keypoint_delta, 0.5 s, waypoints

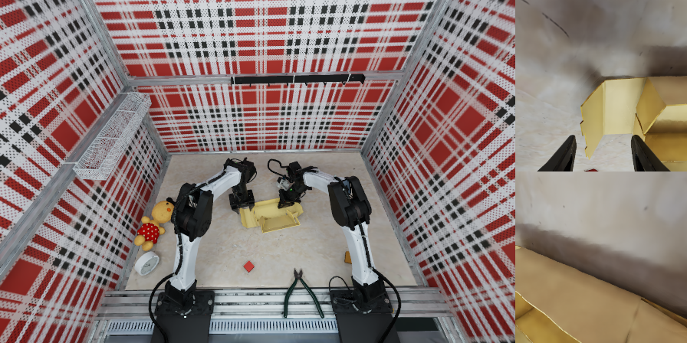R 89 869 511, -52 84 -13, 81 53 23, 0. L -77 824 467, 7 99 -13, 98 -4 21, 52. Camera 884, -2 77 64, 100 2 0

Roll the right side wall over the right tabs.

R499506497510507498511505498 L497524496498503499489498497
